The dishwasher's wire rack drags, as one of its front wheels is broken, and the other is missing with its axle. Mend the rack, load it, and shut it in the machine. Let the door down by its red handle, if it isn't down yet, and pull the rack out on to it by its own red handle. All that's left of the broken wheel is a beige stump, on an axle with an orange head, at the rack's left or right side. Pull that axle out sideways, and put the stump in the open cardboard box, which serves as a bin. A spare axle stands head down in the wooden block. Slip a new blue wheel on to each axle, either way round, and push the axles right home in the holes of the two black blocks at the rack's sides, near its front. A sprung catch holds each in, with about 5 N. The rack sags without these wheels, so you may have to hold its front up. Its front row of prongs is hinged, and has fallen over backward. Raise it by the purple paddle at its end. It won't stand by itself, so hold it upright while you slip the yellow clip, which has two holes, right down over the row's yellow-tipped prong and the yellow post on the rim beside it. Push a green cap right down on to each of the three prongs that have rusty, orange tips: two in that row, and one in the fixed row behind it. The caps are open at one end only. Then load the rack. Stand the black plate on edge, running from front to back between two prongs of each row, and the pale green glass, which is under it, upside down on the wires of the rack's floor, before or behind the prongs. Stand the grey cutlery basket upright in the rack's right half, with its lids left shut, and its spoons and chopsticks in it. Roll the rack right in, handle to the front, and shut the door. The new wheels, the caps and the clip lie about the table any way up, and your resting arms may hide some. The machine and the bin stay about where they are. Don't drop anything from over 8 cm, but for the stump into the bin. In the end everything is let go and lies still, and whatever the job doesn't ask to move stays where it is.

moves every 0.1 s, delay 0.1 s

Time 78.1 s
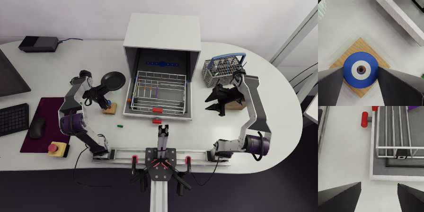C562 R565686350441581506510500600042 L431712367521597516563500422039

L499503498
L500502498
L501505499
L501508499
L501507498
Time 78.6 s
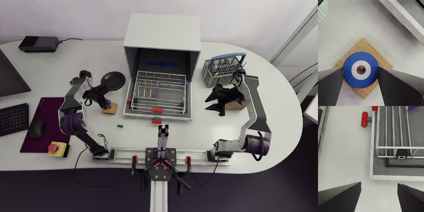C562 R565686350441581506510500600042 L430713368520596517562500422039

L501507497
L501508499
L501508498
L501508495
L501508495
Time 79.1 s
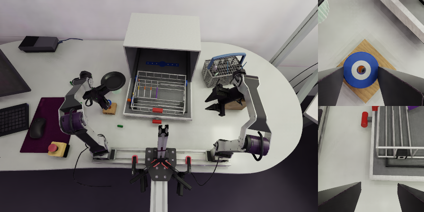C562 R565686350441581506510500600042 L431714368521596518562501422039

L501507495
L501507495
L501508495
L501508495
L501508495
L501508495
L501507495
L501507495
L501508495
L501508495
L501507495
L501502495
L501496495
L501491496
L500486498
L499490501
L499494501
hold
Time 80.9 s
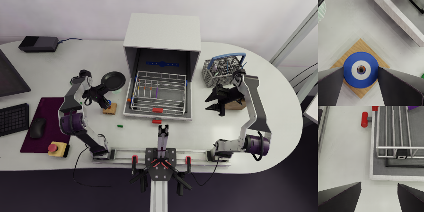C562 R565686350441581506510500600042 L431711367522596515562499422039

hold
hold
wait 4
L499503499
L498506498
L498506498
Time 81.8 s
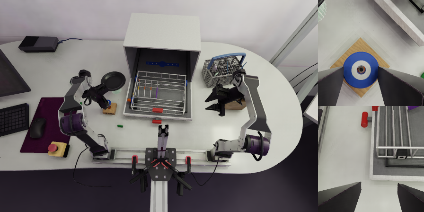C562 R565686350441581506510500600042 L431711367521596515562499422039

L499504499
L500503499
L500502500
hold
L500502499
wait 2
L501502500
L501502500
hold
L503505500
L504507501
L504506500
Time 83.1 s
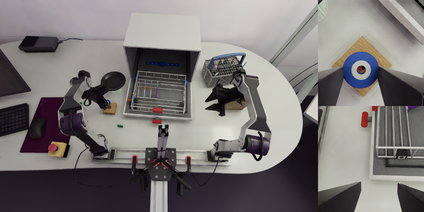C562 R565686350441581506510500600042 L430712367521596517562500422039

L503504500
L502502500
L501504500
L501507500
L502507499
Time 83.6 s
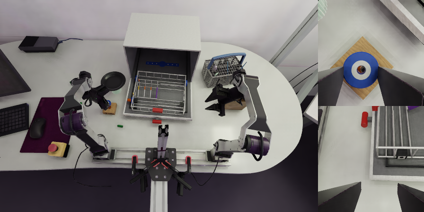C562 R565686350441581506510500600042 L430714367521596517562500422039

L502508498
L502510498
L502510496
L502510495
L502510495
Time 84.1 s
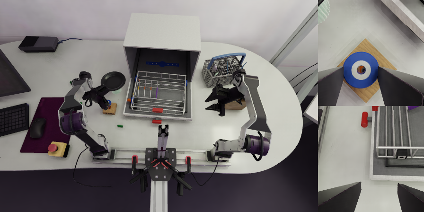C562 R565686350441581506510500600042 L430714368521596519562502422039

L502510495
L502510495
L502510495
L502510495
L502510495
L502510495
L502510495
L502510495
L502510495
L502510495
L502510495
L502504495
L502498495
L502493495
L501488498
L500491501
L500495502
L501498501
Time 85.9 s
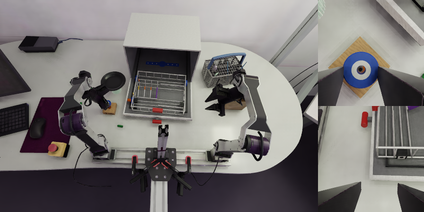C562 R565686350441581506510500600042 L431712367522596516562498422039

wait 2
L498502499
L497505498
L497505498
L498503498
L499502499
L499505499
L499508499
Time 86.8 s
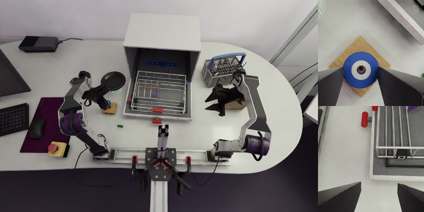C562 R565686350441581506510500600042 L430712367522596516562499422039

L500507499
L500507499
L500508499
L500507499
L500505499
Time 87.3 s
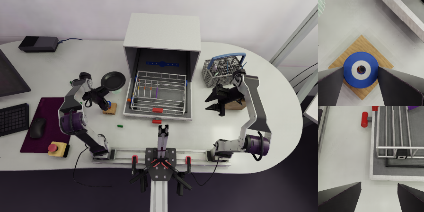C562 R565686350441581506510500600042 L430715367521596516562500422039

L500503500
L500502499
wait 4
L500506500
L499510500
L500511499
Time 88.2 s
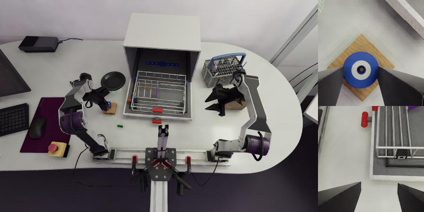C562 R565686350441581506510500600042 L430716367521596517562500422039

L500507498
L500503499
L500500500500500500514
L500500500500500500514
L500500500500500500512
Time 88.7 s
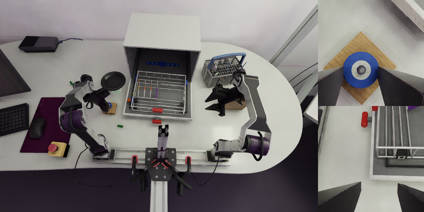C562 R565686350441581506510500600042 L430718366521596516562499422044

hold
hold
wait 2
L501497501503500496500
L501493501507500492500
L501496501510500488500
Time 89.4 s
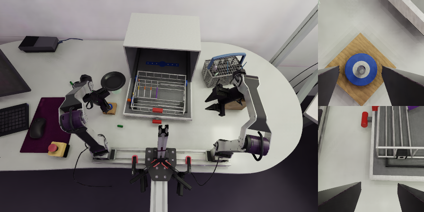C562 R565686350441581506510500600042 L431718367525595518562499421051

L501499501512499485500
L501503500512498484500
L500504499512498484500
L500504499512499484500
L501505498511499483500
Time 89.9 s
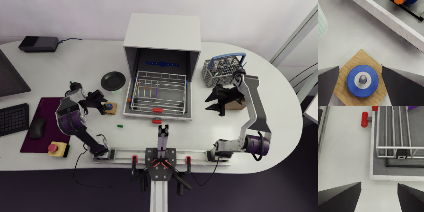C562 R565686350441581506510500600042 L432716368548579538561501420051

L500505498506498490460
L499505497501498496460
L500501499500499499461
L500500500500500499480
L500500500500500499493
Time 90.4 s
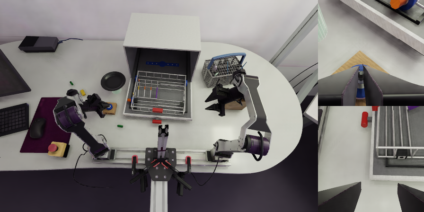C562 R565686350441581506510500600042 L432718368556571544562500421008

L500499500500500499493
L500499501500500500493
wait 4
L500491500
L500482500
L500474501
L499470502
L500470501500498500493
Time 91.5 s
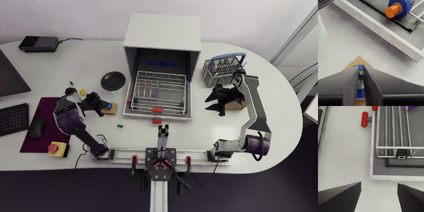C562 R565686350441581506510500600042 L432713367557571542562498421008

L501471500499496500493
L505483497494491499493
L509495494490488499493
L514502491489487498493
L516505489488487497493
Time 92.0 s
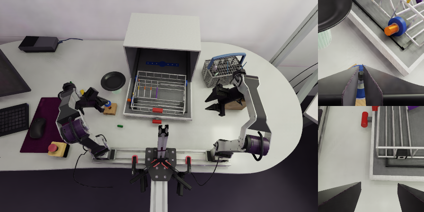C562 R565686350441581506510500600042 L434705366552574543573487433008

L515506489488487497493
L515506489488487498493
L515505489488487498493
L515505490488488497493
L515505490488487497493
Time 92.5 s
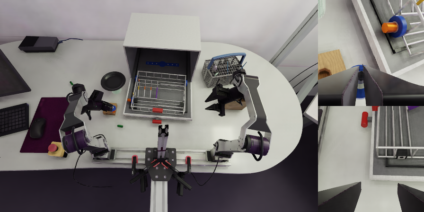C562 R565686350441581506510500600042 L441708361546581537587468462008

L515506489488487497493
L516506489488488497493
L515506489488487497493
L515506489487487497493
L515506488487488497493
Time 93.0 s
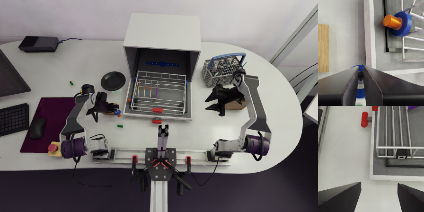C562 R565686350441581506510500600042 L446710357542585530590458491008

L515506489487488497493
L515506488487487497493
L515506488487487497493
L515506488487487497493
L515507486486488497493
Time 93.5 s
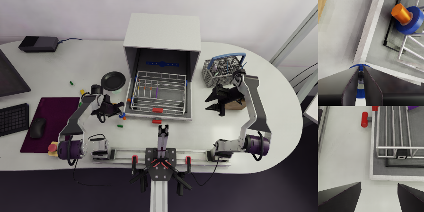C562 R565686350441581506510500600042 L453713353541589521584454528008

L514507487486488497493
L514507487486487497493
L514508487486487497493
L514508487486487497493
L514508487486487497493
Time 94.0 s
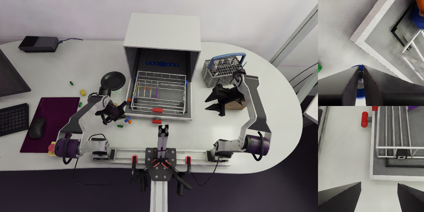C562 R565686350441581506510500600042 L459716348543590511571459558008

L513510489487489497493
L511511491490491497493
L508509493493494498493
L505509495496498499493
L503509498
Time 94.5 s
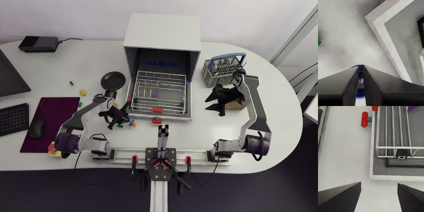C562 R565686350441581506510500600042 L463720344545589504560467573008

L501509499
L501509498
L501509498
L501508498
L501505498
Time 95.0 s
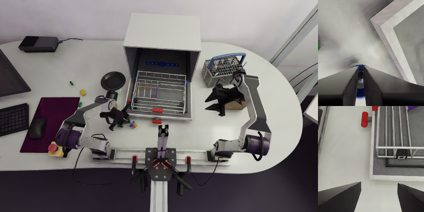C562 R565686350441581506510500600042 L463724344545589504560467573008

L501502498
L501501499500500499516
L501500499500500499516
L501500500500500500512
hold
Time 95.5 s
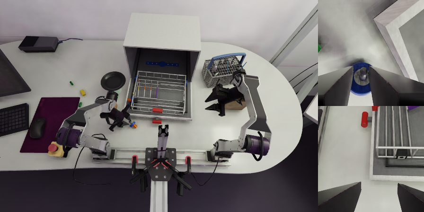C562 R565686350441581506510500600042 L463725344545589503560467573021

hold
hold
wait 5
R486503497500502499500 L498492500
R472507495499504499500 L496483499
R463508491500503499500 L494478500
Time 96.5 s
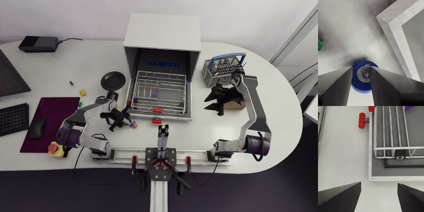C562 R562687350442581507514501599042 L463724343545589502560469573022

R463508490501503498500 L491473504502497499500
R463508489502503498500 L487471503502494499500
R463508490501503499500 L486471502502493500500
R463509489501503499500 L483469503502491500500
R463509490501503499500 L480467502502489500500
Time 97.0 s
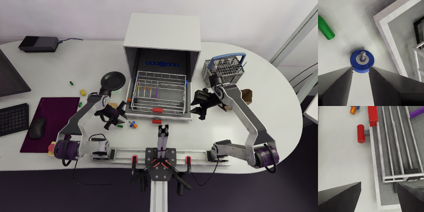C562 R543691347446583513525502597042 L458711342545589504554469578022

R463509489501502499500 L478466503502488500500
R463508490500502499500 L478466502502488500500
R462509490500503499500 L478466502502487500500
R463509491500503499500 L478466502502487500500
R463512490499503498500 L478466502502487501500
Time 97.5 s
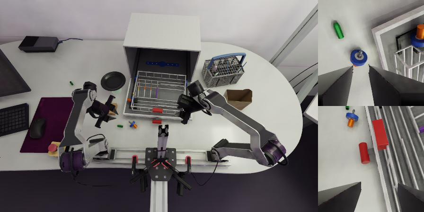C562 R527694344447583518532500595042 L449698342543589513539469587022

R463512490499504498500 L477466501502487501500
R463512491499503498500 L478467501502487500500
R463512492500503499500 L485479501501492500500
R463514493499503499500 L493491501501497501500
R464515492499503499500 L498498500
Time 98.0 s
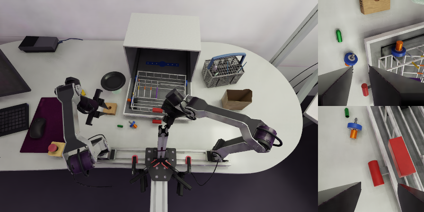C562 R510699340451585521540500592042 L440685343540589521524467591022

R465517493499504499496
R465518493499503499500
R466519494499503499500
R466520494499503500500
R465520494499503500500
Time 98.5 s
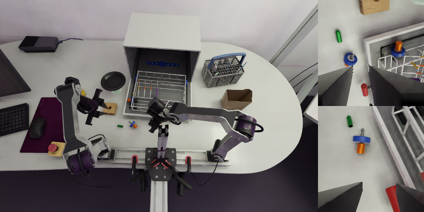C562 R494707337453585523546502589038 L440685343540589521524467591022

R468520494499503499500
R478514496
R483511497500502500500
R483509498
R483509497500502501500
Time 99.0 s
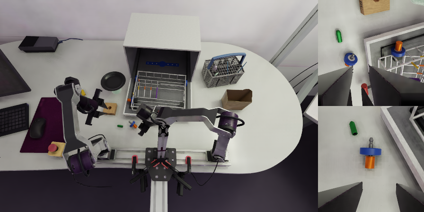C562 R483714336455586524550502587038 L440685343540589521524467591022

R486509497
R489507498
R491505498499501500500
R492504498
R492504498
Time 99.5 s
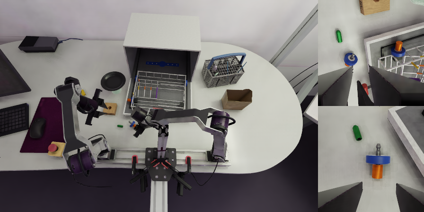C562 R477717335455586524552503586038 L440685343540589521524467591022

R492505498500501500500
R493505499
R495503499
R497501499
hold
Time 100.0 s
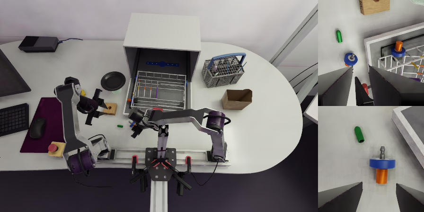C562 R475718335455586524552503585038 L440685343540589521524467591022

hold
hold
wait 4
R496511504500501500500
R493523507500502500500
R493529508
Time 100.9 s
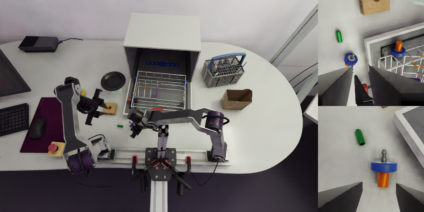C562 R473720335454585525553503585038 L440685343540589521524467591022

R495528507500502498500
R495522506
R495518505
R498511503
R500504503
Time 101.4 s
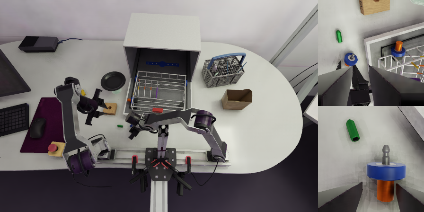C562 R470731337456586526554503584038 L440685343540589521524467591022

R501500502500500500461
R500499502500500500461
R500499502500500500476
R501499501500500500484
R501500501500500500484
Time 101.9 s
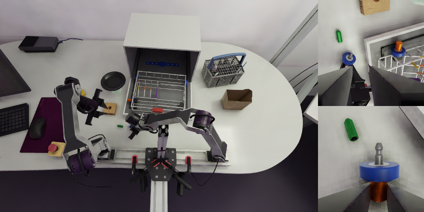C562 R469731337456586526554503584017 L440685343540589521524467591022

R501500501500500500484
R502485501 L512502501503506504500
R502471501 L523504501506512508500
R507462505499499501490 L529503501508515509500
R509455509500499503490 L527504500507515508500
R514460511500499502490 L523504500506513507500
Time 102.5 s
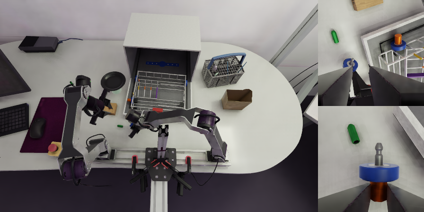C562 R472724337457587525554503584017 L446685343533591523538465586022

R520465508499497502490 L523504500505512507500
R524468506499496501490 L523504500505512507500
R528468507499497501490 L524504500505513506500
R533477502498496499490 L523504500505512506500
R537482499498496498490 L523504500505512506500
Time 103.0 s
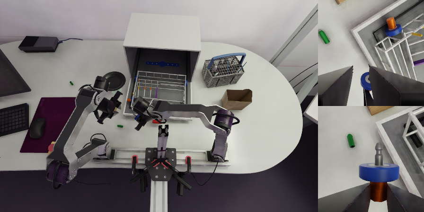C562 R481709341454587521550506586017 L456687344526593526557463574022

R540486497498495496490 L523504500505512507500
R526491498499497498490 L516504499503508504500
R526492498498497498490 L516504499502508504540
R533492495497495497490 L517505500503508506540
R541490495497495497490 L521505500504511506540
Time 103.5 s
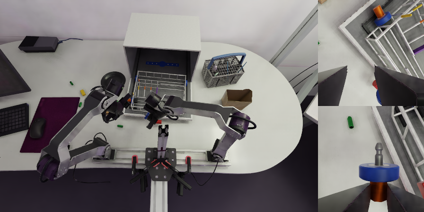C562 R497704339458590513543507590017 L465688344520593530571465561054

R528491497499497498490 L516504499503508504524
R528492497498497498490 L516503499503508504512
R533492496498495497490 L518503500504509506500
R540491495497496497490 L522504501504510506500
R527492496498497498490 L517503500502507504500
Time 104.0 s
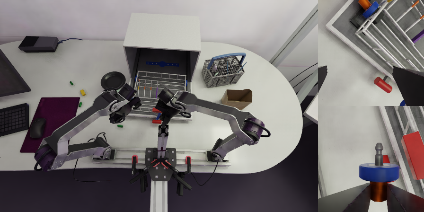C562 R513700337462592507537508593017 L472689345515593534582469547077

R528493496498497498490 L516503500503507504500
R533492495498495497490 L518503501504509505500
R540491495497496497490 L522504501505511506500
R527492496498498499490 L516503500503508505500
R527493496498498498490 L517503499503508505500
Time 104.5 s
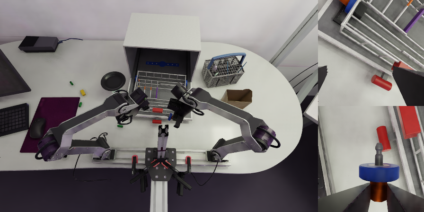C562 R527697336466594502533510594017 L479690345512592538590474535077

R533492495498495497490 L518502500504509506500
R539491494497495497490 L522503500504511506500
R526493496498498498490 L517503500503507504500
R526493497498498498490 L517503500503507504500
R533493496498495497490 L519503501504509506500
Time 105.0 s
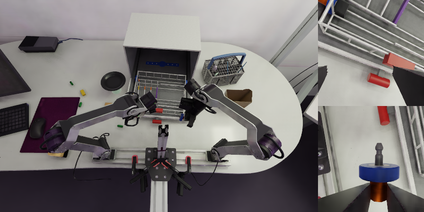C562 R540694334471595496526512596017 L486691345509590542595480523077

R540492496497496497490 L523504501505511507500
R537495503498496497490 L528505501506513508500
R535501509498496496490 L531506500507516510500
R525511519499496495490 L532506500507516510500
R515519526499497495490 L531506500506514510500
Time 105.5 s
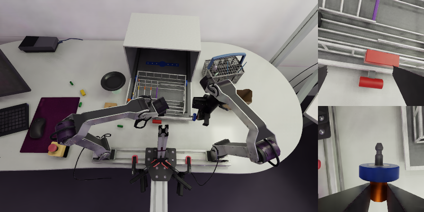C562 R556693336477597491517513598017 L496692346506586550600493502077

R507517521499498497490 L523505499504510507500
R502518521499498498490 L513504498502505503500
R499521526501498498490 L505502499
R498523529501498498490 L503500499
R499518519 L503500499
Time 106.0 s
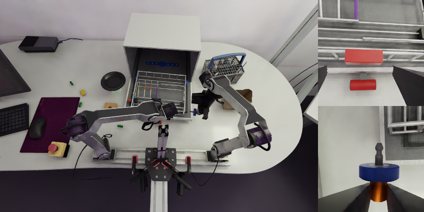C562 R559702347483598491515512598017 L503695346503585553600502491077

R499514516500498498490 L502500499
R499513516 L502500499
R499512516 L502500499
R499510511500498499490 L502500499
R500508509 L502500499
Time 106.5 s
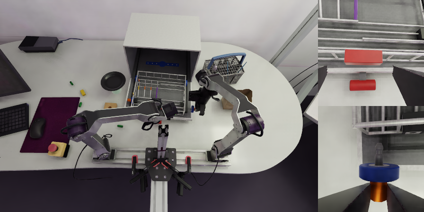C562 R558709355485598491513511598017 L503694346504584553600502491077

R500506508
R500505507
R500505507501499499490
R500505507
R500505506
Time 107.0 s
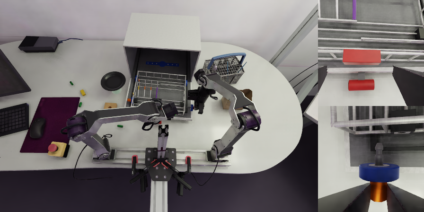C562 R558712359487599492513510599017 L504694346504584554600501490077

R500503504
R500501502
hold
hold
hold
L501510506
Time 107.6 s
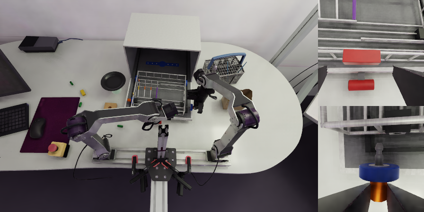C562 R558713360487599492512510599017 L504694346504584554600501490077

L501519512
L499523514
L496525513
L497520510
L497517508
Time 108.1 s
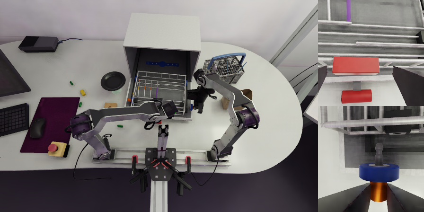C562 R558713360487599492512510599017 L506700351506583555599500489077

L497510505
L497506502
L498503500499500501494
L499502500499500500494
L499502500499500500488
